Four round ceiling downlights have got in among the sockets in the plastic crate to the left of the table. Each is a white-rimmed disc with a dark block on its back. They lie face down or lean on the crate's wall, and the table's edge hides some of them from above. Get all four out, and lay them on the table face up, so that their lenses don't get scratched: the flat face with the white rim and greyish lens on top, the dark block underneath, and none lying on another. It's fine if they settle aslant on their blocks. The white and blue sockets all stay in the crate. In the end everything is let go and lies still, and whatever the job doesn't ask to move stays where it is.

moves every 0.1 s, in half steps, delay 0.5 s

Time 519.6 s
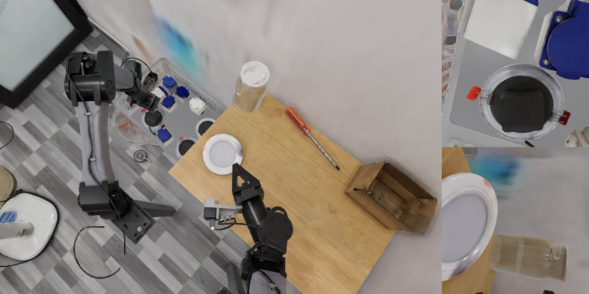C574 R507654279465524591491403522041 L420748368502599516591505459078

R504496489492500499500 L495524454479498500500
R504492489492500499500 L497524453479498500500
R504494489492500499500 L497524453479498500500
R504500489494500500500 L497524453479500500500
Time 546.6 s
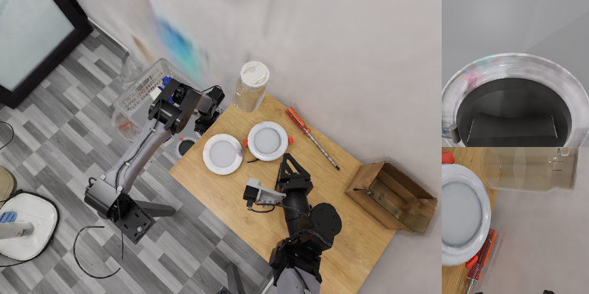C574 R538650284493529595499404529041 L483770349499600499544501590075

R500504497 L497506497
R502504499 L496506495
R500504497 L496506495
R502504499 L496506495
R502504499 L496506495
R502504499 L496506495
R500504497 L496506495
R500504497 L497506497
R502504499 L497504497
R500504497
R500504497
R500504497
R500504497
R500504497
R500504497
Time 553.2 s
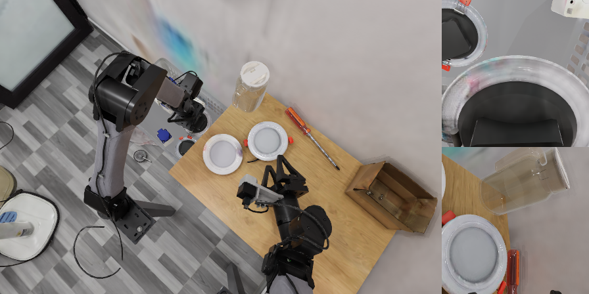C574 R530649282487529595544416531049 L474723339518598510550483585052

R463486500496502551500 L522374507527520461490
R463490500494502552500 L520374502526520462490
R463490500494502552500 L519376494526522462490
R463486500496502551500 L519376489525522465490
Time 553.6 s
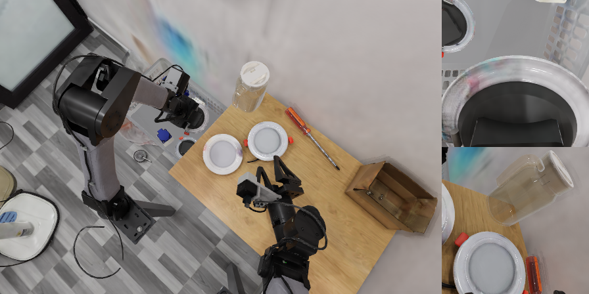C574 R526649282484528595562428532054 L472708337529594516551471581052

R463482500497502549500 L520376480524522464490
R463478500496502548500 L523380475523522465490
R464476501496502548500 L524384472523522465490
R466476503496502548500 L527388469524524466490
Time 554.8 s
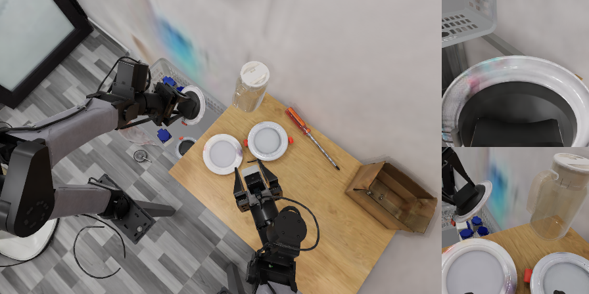C574 R513648280472527592594490532054 L473666328565569532544432558052

R469470510500502540500 L562396447534522466490
R472472519501502536500 L564394451535520465490
R472472526503504531500 L560394454537518463490
R476476539505504525500 L556394458537516463490
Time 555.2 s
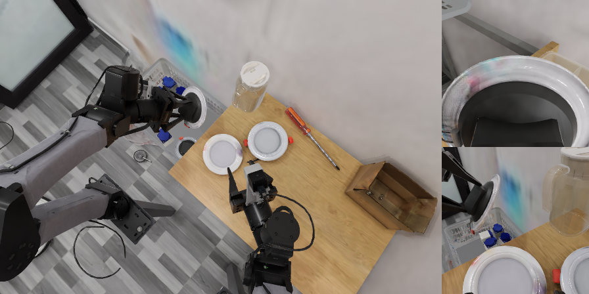C574 R509647279468525591595512530054 L476657320573561532541424550052

R477482551505506522500 L553392460538514465490
R481478564509506516500 L540404479533508471490
R483470570512506511500 L526418496529504475490
R486466573515506505500 L513434510523500481490
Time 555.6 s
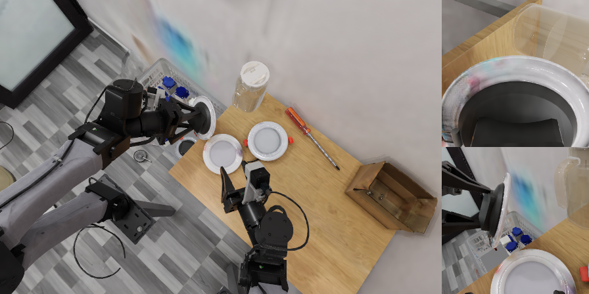C574 R505646280465524591592528528054 L483650310580552530538417541052

R486470570517506504500 L509440511521500482490
R490474553514506504500 L509440508521502482490
R494476536513504502500 L508452503517502486490
R495472525513502502500 L507462502511504488490
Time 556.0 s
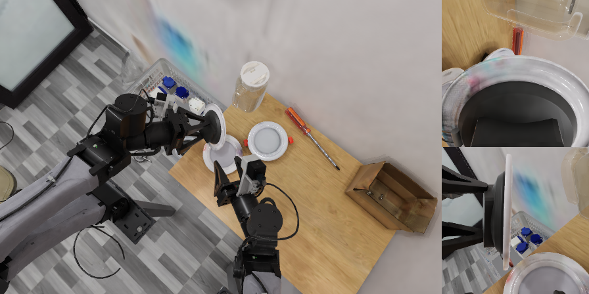C574 R501648284464524590589537526054 L489644303586542527534411532052

R495472525513502502500 L506468500509504489490
R494474524513500502500 L506474498506504492490
R494474524511500504500 L506480495505504493490
R488480520508496503500 L506478498505504493490
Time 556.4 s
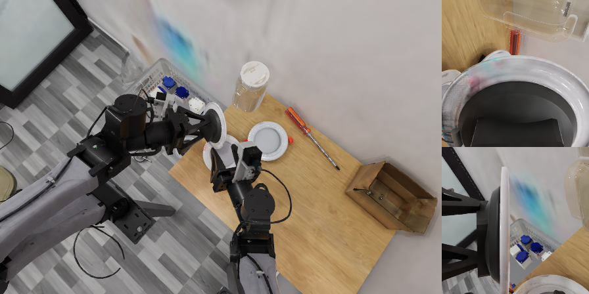C574 R500647291466522592590537524054 L489644303586542529533411532052

R486486517505494503500 L506474500508504494490
R480490514504492505500 L507470502509504492490
R480492514503492503500 L508466501511504491490
R482492516503492503500 L510464502512504490490
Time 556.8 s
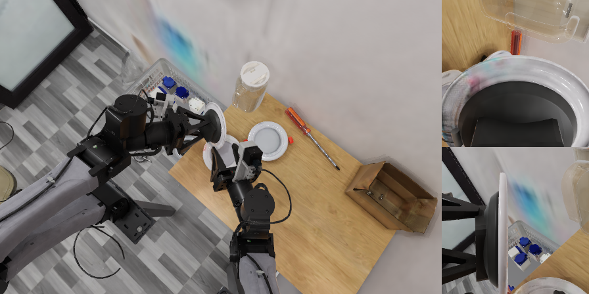C574 R500647291467521592590537524054 L489644303586543529533412533052

R482492516503492503500 L510462502512504490490
R482492516503492503500 L508462503514504488490
R483492514503492503500 L508462503514504488490
R483494514503492503500 L508462503514504488490
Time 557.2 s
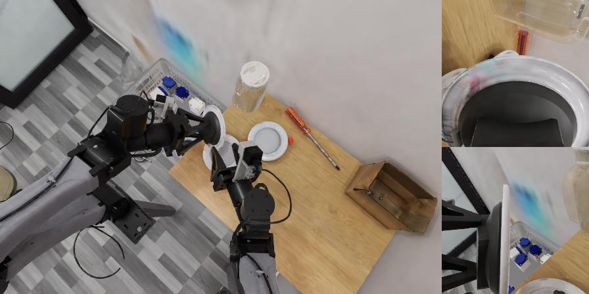C574 R500647291467521592590537524054 L489646302585545528535413535052

R485496510503494503500 L510462502514504488490
R487498509 L510462502514504488490
R487498509 L508462503512504490490
R487498509 L508462503512504490490
R489498509 L508462503512504490490
R489496509 L510462502512504490490
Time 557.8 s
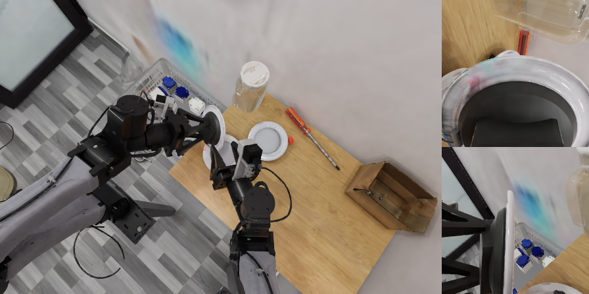C574 R499646292466520592589537525054 L489646302585545527535413535052

R489496509 L510462502512504490490
R489496509 L510462502512504490490
R489496509 L508462503512504490490
R489496509 L508462503512504490490
R489496509 L508464503512504490490
R491494508 L508462503512504490490
R494490505 L508462503512504490490
R498488504 L510462502512504490490
R498488504 L510464502512504490490
R498488504 L510462502512504490490
R500490503 L508462503512504490490
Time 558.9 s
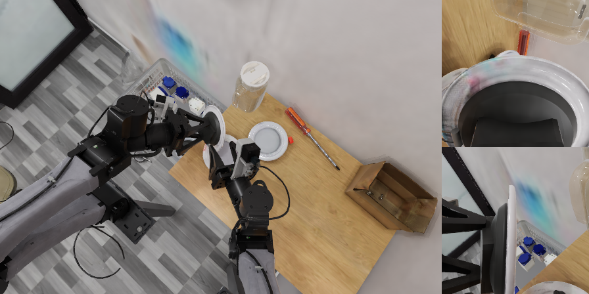C574 R498647293464521591589538526054 L489646302585545527535413535052

R500490503 L508464503512504490490
R500490503 L508464503512504490490
R500490503 L508462503512504490490
R500490503 L508464503512504490490
R500490503 L510462502512504490490
R500492503 L510464502512504490490
R500492503 L510464502512504490490
R500496503 L508462503512504490490
L508462503512504490490
L508464503512504490490
L508464503512504490490
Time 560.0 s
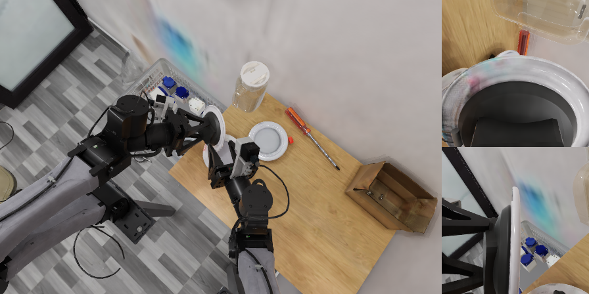C574 R498646293464520591588538527054 L489646302585545527535413535052

L508462503512504490490
R497502500497502505469 L510462502512504490490
R493506498495504510469 L510464502512504490490
R495506497495504507462 L510464502512504490490
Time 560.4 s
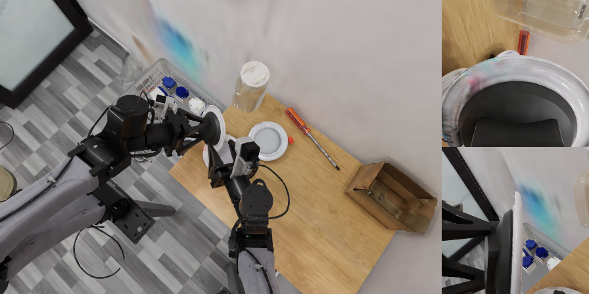C574 R498646293464519591588538527054 L489646302585545527535413535052

R499506498497504505476 L508462503512504490490
R497504497498502501491 L508464503512504490490
R500504497498502501491 L508464503512504490490
R500504497498502501491 L508464503512504490490
R499504496 L510464502512504490490
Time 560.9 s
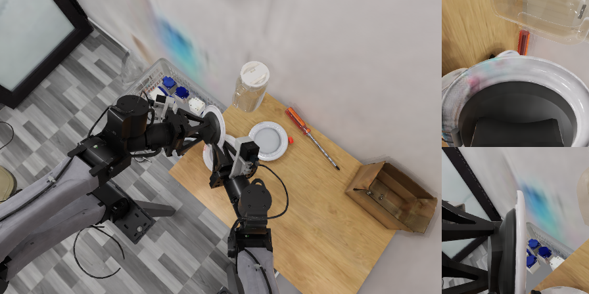C574 R497646293464519591587541526018 L489646302585545527535413535052

R500504497 L510464502512504490490
R500504497 L508464503512504490536
R500504497 L508464503512504490536
R500506497 L510464502512504490529
R503504497 L510466502512504490500
R503504497 L510466502511504491500
R503504497 L507466502511504491500
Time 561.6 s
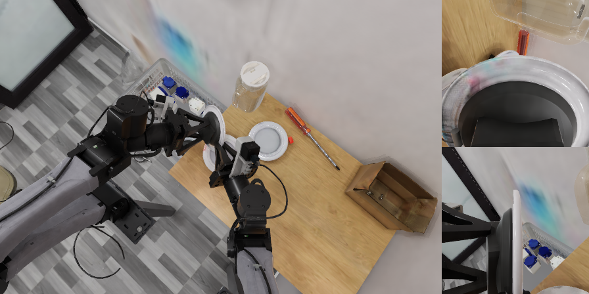C574 R497646293464519591587542526011 L489646302585545528535413535055

R503504497 L507468502511504491500
R517502501501508492491 L493462498511504491500
R529500504501512483491 L481456493511504491500
R550496497501520470491 L456450485509506492500
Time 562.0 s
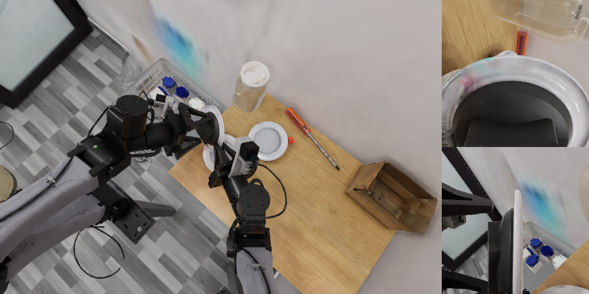C574 R496646293463519591587543526010 L489646303585544528534413534087

R569494489501526457491 L438456474505508496500
R580486474501530449491 L440490482501512507500
R589476463502532443491 L453516491500518516500
R590486452499534440491 L472542501499522524500
R589502448493534440491 L481558508499524527500
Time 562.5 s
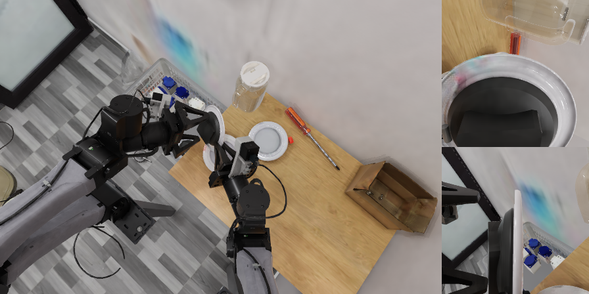C574 R497647293465520591588541525010 L487643303585542531532411532087

R590512445489534441491 L486560514504522526494
R591512443486534441491 L484552524507520523494
R591506443483534441491 L486550530509520523495
R590504442483532441491 L486548536512518524500
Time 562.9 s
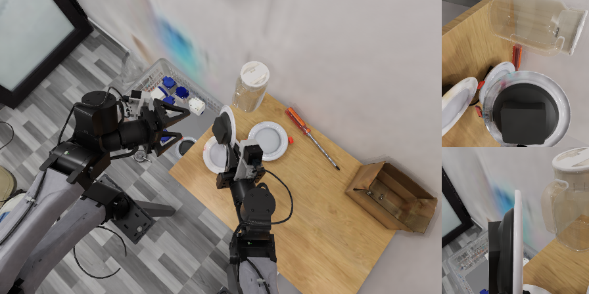C574 R505643292480523595596521516010 L476643305582545534535412532087

R590506439479532442491 L484554540512518527500
R589510438476532441491 L484556546512518527500
R589510438474532441491 L486556549515520527500
R587510436472532442491 L489556552516520525500
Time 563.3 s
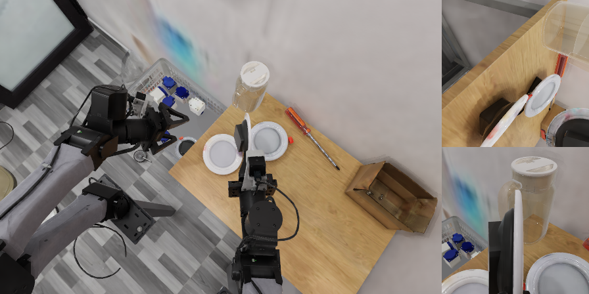C574 R516642286499528596600496502010 L472658307576561525551422536081

R588510433468530443491 L489560552514522525500
R586510432466530445491 L490564550514522525500
R585508433465530446491 L492566549511524525500
R582506433463528447491 L491568545511526525500
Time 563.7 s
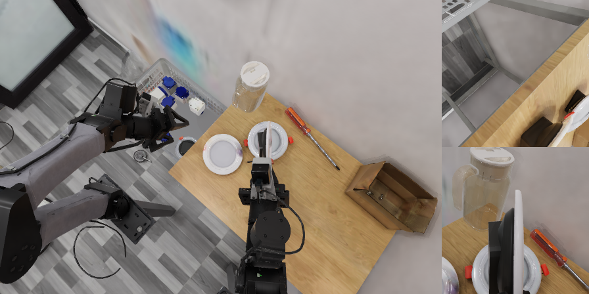C574 R526640280518530594595471491010 L469670310568572516565432534080

R582504433460528450491 L492572543508526525495
R582500433460528450491 L494574539506528526495
R576504438460528450491 L496578535504528526500
R569506442460528450491 L498578531502530527500
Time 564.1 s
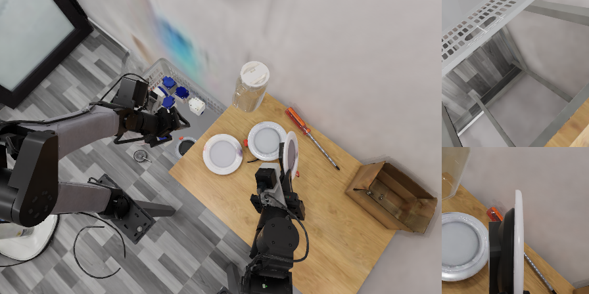C574 R538639273539533586582444485010 L466685315556582509578444527080

R555526451461528451491 L498580528499530527500
R546550455457528453491 L497582524496530527500
R534578463455528454491 L494586521495530528500
R524582469457528455491 L492588515492530528500
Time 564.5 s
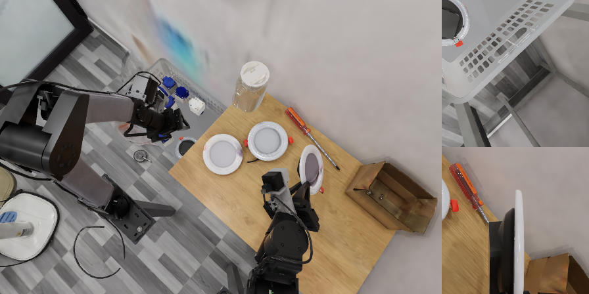C574 R548641266555537575565425488010 L464698319545589502587455519076

R519574473464528455491 L489588509491530529500
R522562473470530452491 L488588505489530530500
R522542473484524463491 L485588497485530531500
R522524473496520474491 L482590491483530533500
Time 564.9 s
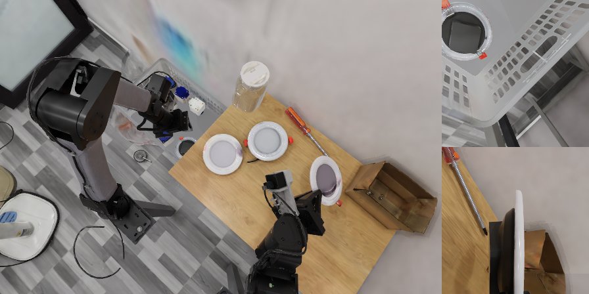C574 R554646263568537563550413497010 L464710323534594496594466509076

R519504476506516482491 L479590484480528532500
R516502479507514486491 L475588480479528534500
R512506477502510490491 L475588474478524532500
R509508474499510493491 L473588471479522531500
